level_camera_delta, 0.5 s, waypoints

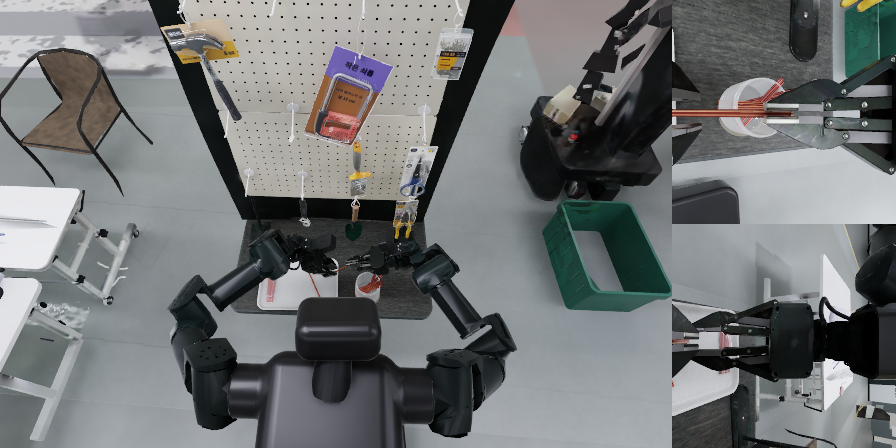R 29 1151 620, -92 38 5, 5 0 100, 3. L -36 1197 623, 62 79 -3, -5 0 -100, 20. Camera 1394, -2 83 56, 100 2 0

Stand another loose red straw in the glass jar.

R606520499499499478497 L584551467499500490504
